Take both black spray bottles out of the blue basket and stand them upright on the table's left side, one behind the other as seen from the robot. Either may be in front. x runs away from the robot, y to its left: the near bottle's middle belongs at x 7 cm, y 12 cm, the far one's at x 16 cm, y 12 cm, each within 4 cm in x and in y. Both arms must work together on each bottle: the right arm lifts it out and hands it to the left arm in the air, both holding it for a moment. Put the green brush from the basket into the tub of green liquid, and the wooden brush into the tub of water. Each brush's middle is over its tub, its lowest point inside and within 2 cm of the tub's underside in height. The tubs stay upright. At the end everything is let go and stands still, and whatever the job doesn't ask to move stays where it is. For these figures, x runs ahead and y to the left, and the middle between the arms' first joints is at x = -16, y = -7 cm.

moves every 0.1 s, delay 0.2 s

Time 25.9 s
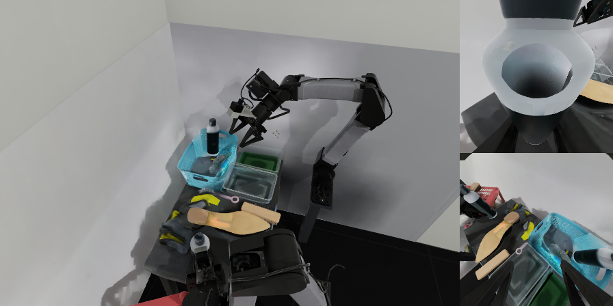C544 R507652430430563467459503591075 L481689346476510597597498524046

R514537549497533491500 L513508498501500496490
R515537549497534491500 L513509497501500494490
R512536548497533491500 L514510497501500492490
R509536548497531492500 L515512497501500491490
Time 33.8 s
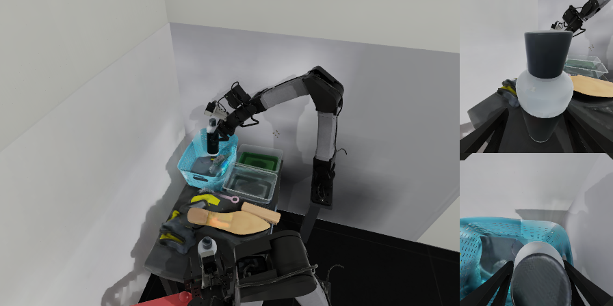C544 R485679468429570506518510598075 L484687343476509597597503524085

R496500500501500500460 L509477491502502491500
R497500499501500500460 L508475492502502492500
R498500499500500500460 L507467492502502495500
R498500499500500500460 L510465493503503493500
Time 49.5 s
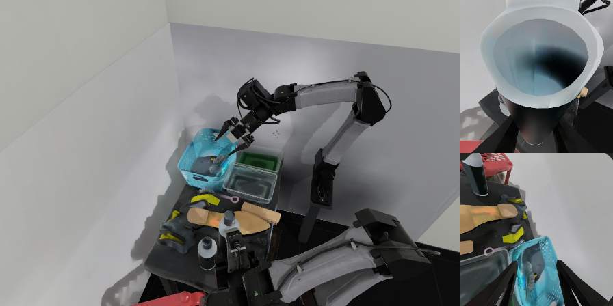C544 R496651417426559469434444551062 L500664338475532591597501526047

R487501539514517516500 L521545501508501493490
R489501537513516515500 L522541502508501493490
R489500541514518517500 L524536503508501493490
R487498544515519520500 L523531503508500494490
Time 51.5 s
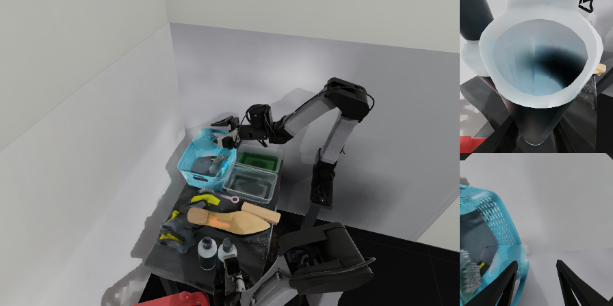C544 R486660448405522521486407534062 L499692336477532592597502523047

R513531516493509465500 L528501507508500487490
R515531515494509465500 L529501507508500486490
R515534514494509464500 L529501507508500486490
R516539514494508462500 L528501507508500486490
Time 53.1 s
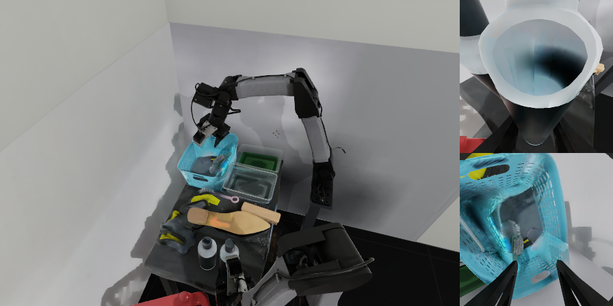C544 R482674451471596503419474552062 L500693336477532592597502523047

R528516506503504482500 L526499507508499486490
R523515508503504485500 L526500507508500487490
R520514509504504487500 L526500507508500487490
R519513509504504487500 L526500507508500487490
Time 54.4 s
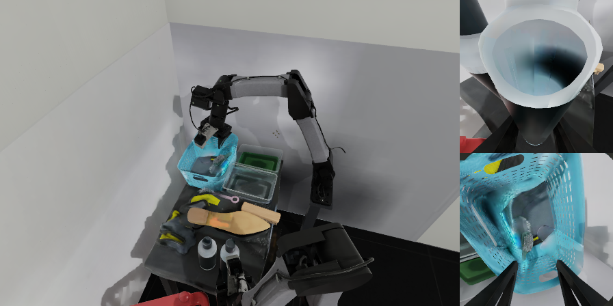C544 R486675450482598500417484553062 L501693336477532592597502523047

R517514509504503488500 L524499506508499487490
R517513509504503488500 L524499506508499487490
R517514509504503488500 L524499506508499486490
R517514509504503488500 L525499506508499486490
R517513509504503488500 L523499506507500487490
R517513509504503488500 L522499506507500487490
R517514509504503488500 L522499506506500487490
R517514509504503488500 L521500506506500488490
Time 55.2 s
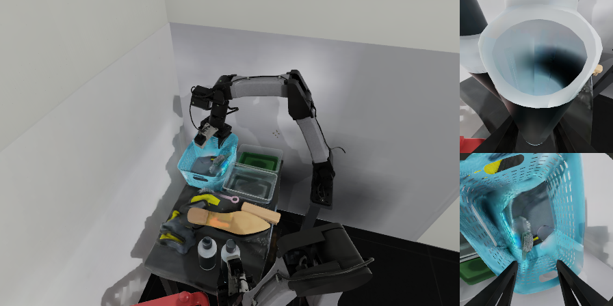C544 R486675450482598500417484553062 L501693336477530593597501523047

R517513509504503488500 L521500506506500488490
R517514509504503488500 L521500505506500488490
R517513509504503488500 L521500505506500488490
R517513509504503488500 L521500506506500488490
R517514509504503488500 L521500505506500488490
R517513509504503488500 L521500505506500488490
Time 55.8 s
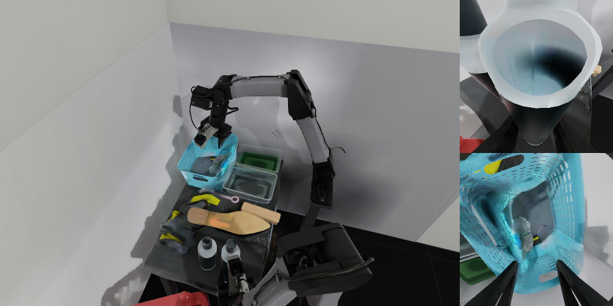C544 R486675450482598500417484553062 L502692337478530593597501523047

R517513509504503488500 L521500505506500488490
R517514509504503488500 L520500505506500488490
R517513509504503488500 L520500505506500488490
R517514509504503488500 L519500505505500488490
R517514509504503488500 L518500505505500489490
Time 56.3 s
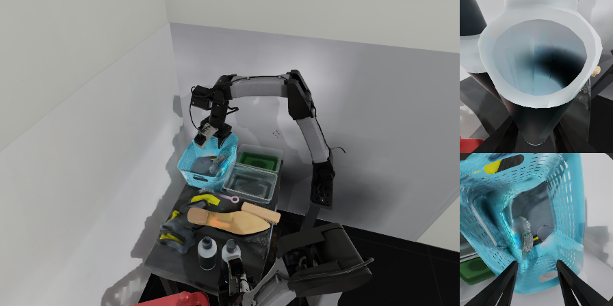C544 R486675450482598500417484553062 L502692337478530593597500523047

R517514509504503488500 L518500505504500489490
R517513509504503488500 L518500505504500490490
R517513509504503488500 L518500505504500490490
R516512508504503489500 L517500505504500490490
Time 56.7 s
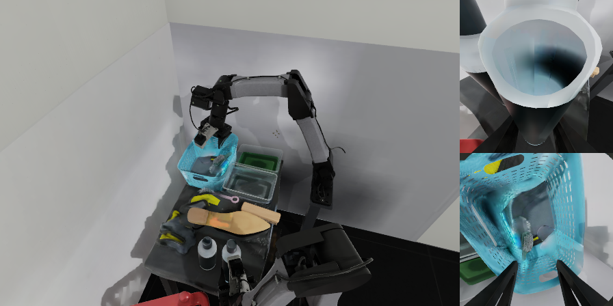C544 R486675450482598500417484553062 L502692337478529593597499523047

R514510508503503490500 L516500504504500490490
R514510508503503490500 L516500504504500490490
R514510507503503491500 L516500504504500490490
R513510507503503491500 L516500504504500490490
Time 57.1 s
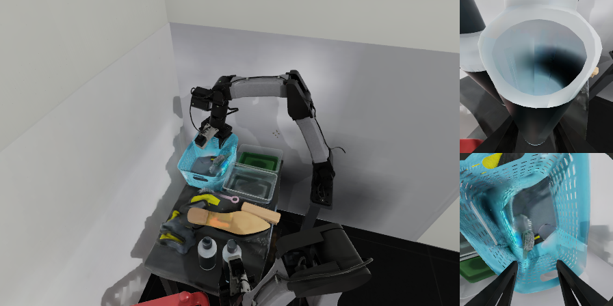C544 R487676450484599501416486553062 L503692337478529593597498523047

R513510507503503491500 L516500504504500490490
R513510507503503491500 L515500504504500491490
R513510507503503491500 L512500503503499492490
R513510507503503491500 L508500502502499494490
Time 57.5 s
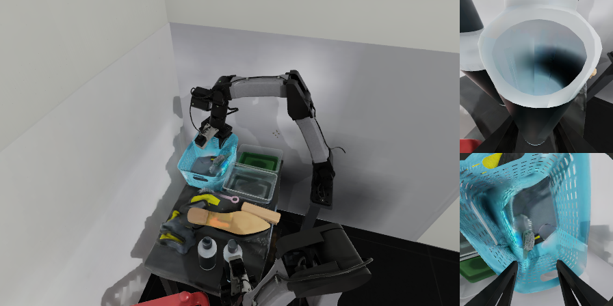C544 R487676450484599501416486553062 L504692337479529593597496523047

R512508506502502492500 L506499502502500495490
R509505505502502494500 L503498501501500496490
R505501503501501497500 L503498501501500496490
R503499503 L503499501501500496490
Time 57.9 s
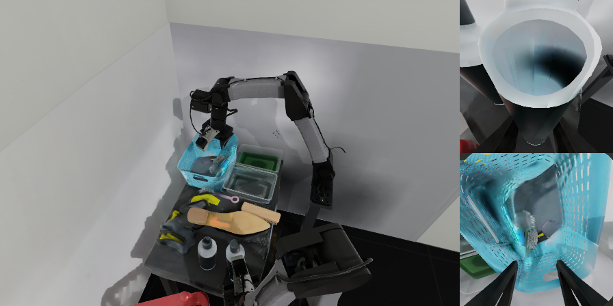C544 R489679451489599503417489554062 L506693338480528594597493523047

R502499502 L502500501501500497490
R502499502 L502501501501500497490
R502499502 L502502501501499497490
R502499502 L502503501501500497490
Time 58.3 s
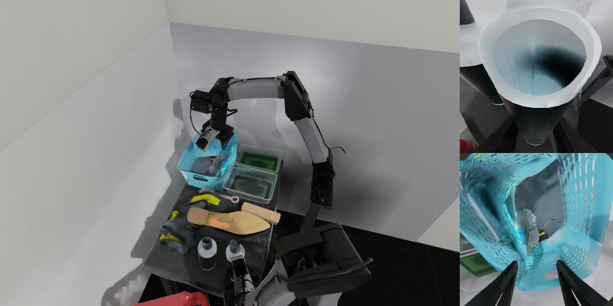C544 R490679452491600504417491554062 L506693338480528594597492523047

R502499502 L502504500
R502499502 L501504500
R502499502 L500504500
R501500502 L500505500
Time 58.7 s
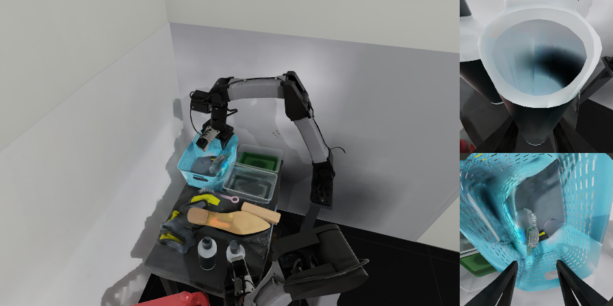C544 R490679452491600504417491554062 L507694338480527594597490523047

L500507500
L500508500
L500509499497500499490
L500500500500500500490
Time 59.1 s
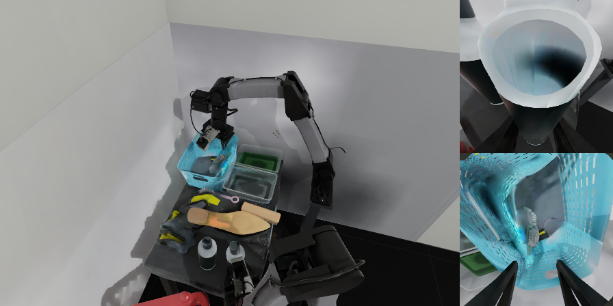C544 R490679452492600504417491555062 L507693338480525595597489523047

hold
hold
hold
R501511499495498497500 L500500500500500500533
R503522498491495495500 L500500500500500500533
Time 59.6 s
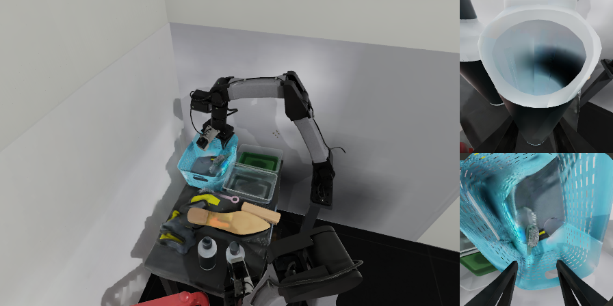C544 R490679452492600504417491555062 L507693338480524595597490523047

R503533497488494493500 L500501500500500500529
R504537492485492493500 L501503500
R501534489487493497500 L501504499
R499528488490494500500 L501505499497500499500
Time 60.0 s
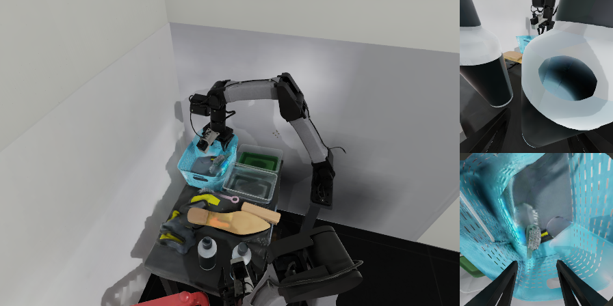C544 R491686454498600500416499555062 L506692338479521595597490523079

R498517489493495502500 L500494499497500499500
R497512490495496503500 L500483498497500499500
R496509491495497503500 L499469498497500499500
R497507491495497503500 L497459497497500498500
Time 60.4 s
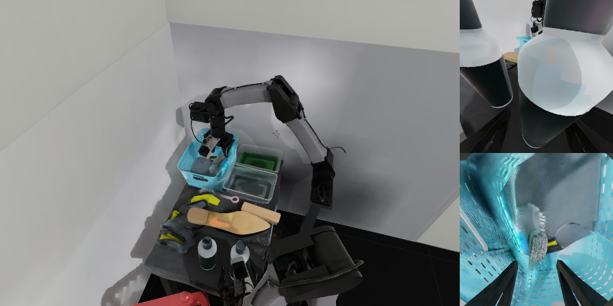C544 R492693454503600494415505552062 L507691338479521596597490523079

R497506491495497503500 L498468498497501497500
R497506491495497502500 L501468498498501495500
R498506492496497502500 L503467498498501493500
R498506492496498502500 L503469498497500495500
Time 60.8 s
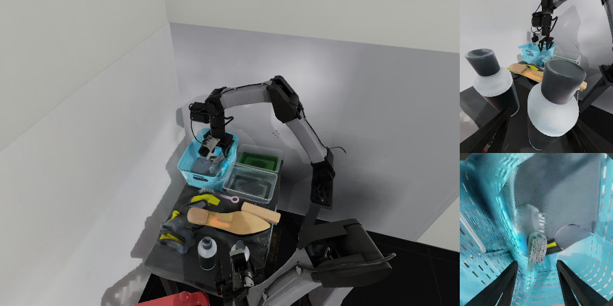C544 R492693454502600494414505552062 L505680338478521595597494523079

R498506492496498502500 L502464498496500497500
R497506492496498502500 L504462497496500496500
R498506492496498502500 L502460496496500495500
R498506492496498502500 L503463495492497496500
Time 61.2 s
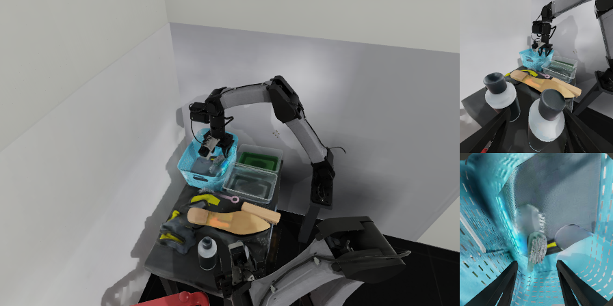C544 R492693454502600494414505551062 L504670337478521595597493523079

R498506492496498502500 L506469495489496495500
R498506492496498502500 L507475495487495495500
R498506492496498502500 L503482493486493493500
R497504492496498502500 L502490492486492491500
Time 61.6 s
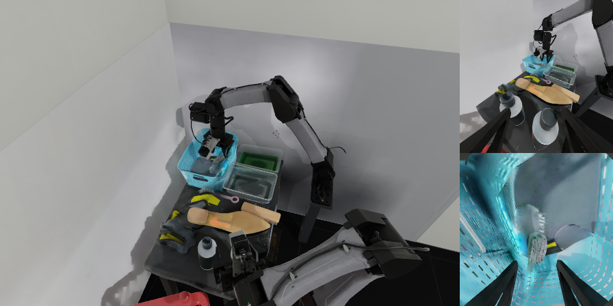C544 R492694453502600493414505551062 L504657336475523594596498526079

R497502494497498502500 L501494492486492491500
R497500496498498502500 L500496491486492493500
R499500497 L499497492487493494500
R500500497 L499497492487493495500
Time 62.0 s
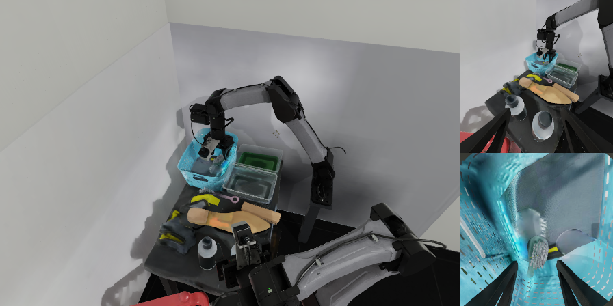C544 R491695452501600491414506551062 L504651335471529591595498531079

R500500498 L498496492487493496500
R500499498 L499495492487493497500
R499499498 L499497493489495497500
R500499498 L499499494490496497500
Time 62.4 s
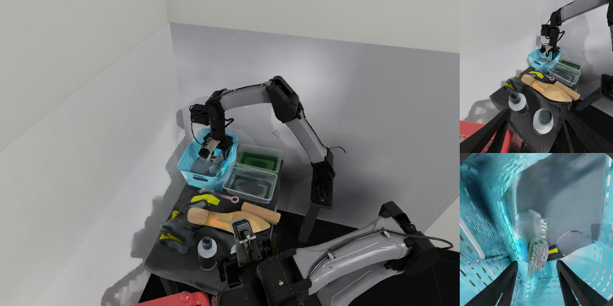C544 R491695452501600490413505550062 L504649334467536587593498536079

R500499498 L499502495492497497500
R500499498 L499502495493497497500
R500498498 L499502495493497498500
R500498498 L499502496493497498500
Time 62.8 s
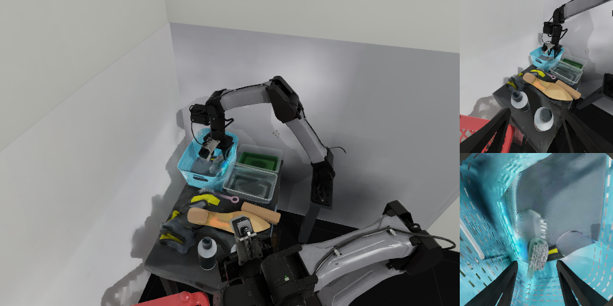C544 R491695452501600490413505550062 L504648334466539586593499538079

R500498498 L499502496493497498500
R500498499 L499502496493498498500
R500498499 L499501496493498499500
R500498499 L499501496493498499500
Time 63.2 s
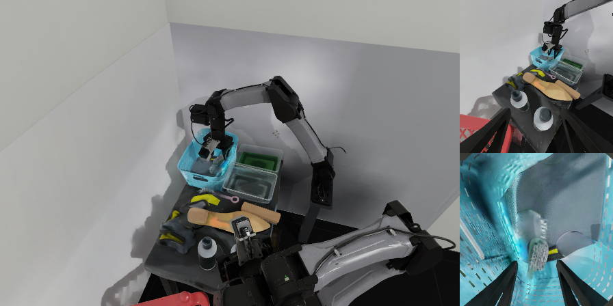C544 R491695452500599490413505550062 L504648333466539585592497538079

R500498499 L499501496493498499500
L499501496493498499500
L499501496493498499500
L499501496493498499500
L499501496494498499500
L500502497495498499500
L500502498497499499500
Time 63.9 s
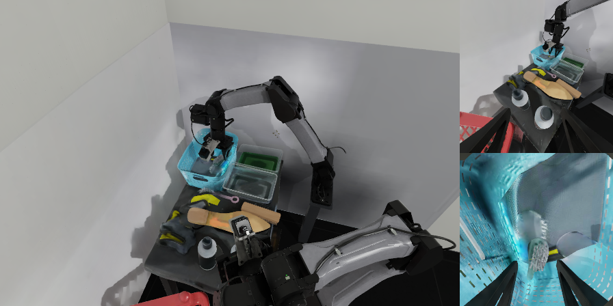C544 R491695452500599490413506549062 L504648333465542584592498539079

hold
hold
hold
hold
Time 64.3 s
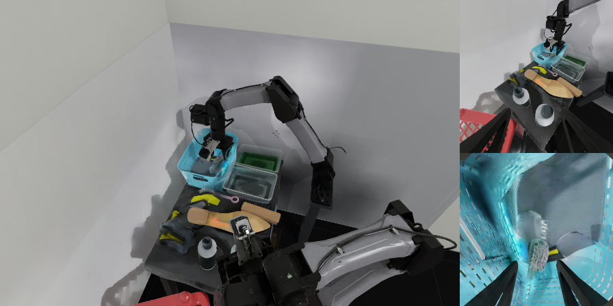C544 R491695452500599490413506549062 L504649332465544583592498540079

hold
hold
hold
R500503500
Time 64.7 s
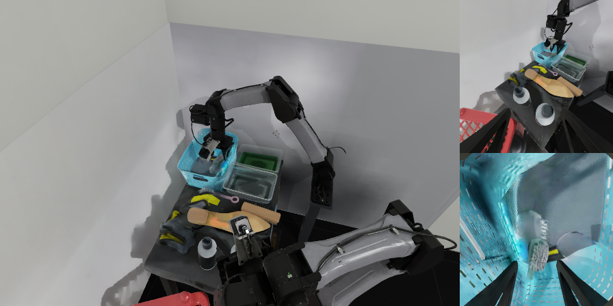C544 R491695452500599490413506549062 L504649332465545582592499540079

R500508500
R499507500
R497508501
R496508501
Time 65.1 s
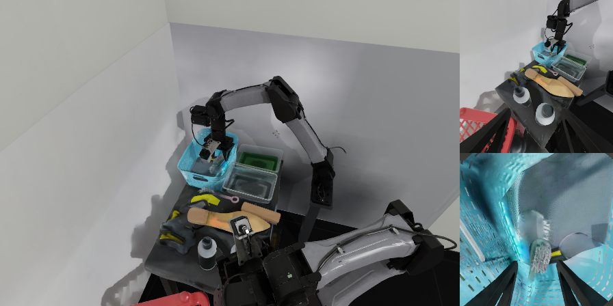C544 R492696451501599489413507549062 L504649332464545582592499540079

R496509501
R496510501
R496511502
R497513501
